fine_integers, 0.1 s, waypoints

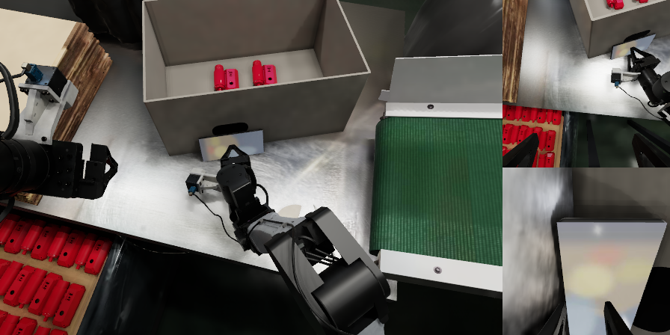R 474 94 26, 90 27 -35, 33 11 94, 38. L 276 271 303, 48 -1 -88, -1 -100 0, 94. Camera 102 -1 702, 45 6 -89, 14 -99 0
47357,9379,2567,12654,17181,11914,3832,27622,27052,30342,30401,-177,7806,9405

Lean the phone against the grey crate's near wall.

47866,9515,2750,12563,17170,11865,3864,27590,27043,30279,30321,15,7867,9460
